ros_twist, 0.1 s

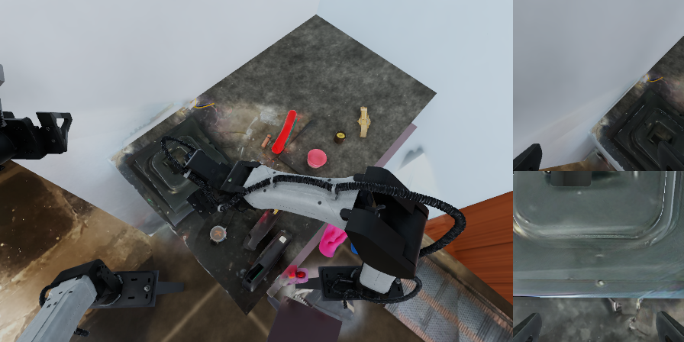R 233 74 51, 30 30 -90, 69 -72 -1, 94. L 279 356 311, 84 0 -54, -1 -100 -1, 94. Camera 1 -2 704, 41 -6 -91, -3 -100 6

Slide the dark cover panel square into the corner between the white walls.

right_twist: {linear: {x: 0.008, y: 0.008, z: -0.037}, angular: {x: 0.02, y: -0.01, z: 0.01}}
right_gripper: {position: 0.094}
left_twist: {linear: {x: 0.000, y: 0.000, z: 0.000}, angular: {x: 0.00, y: 0.00, z: 0.00}}
left_gripper: {position: 0.094}
